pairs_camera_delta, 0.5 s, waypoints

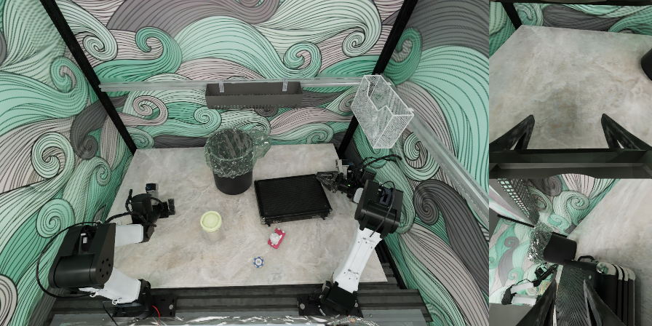R 331 57 967, -84 -36 41, 25 41 88, 40. L -358 169 943, -4 -24 97, 99 -10 2, 96. Camera 868, -2 -65 -76

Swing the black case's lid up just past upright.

R: position x=+27 y=-7 z=+13 rotation rx=-8.9 ry=+7.5 rz=+3.8 grip=-1 | L: position x=+0 y=+0 z=+0
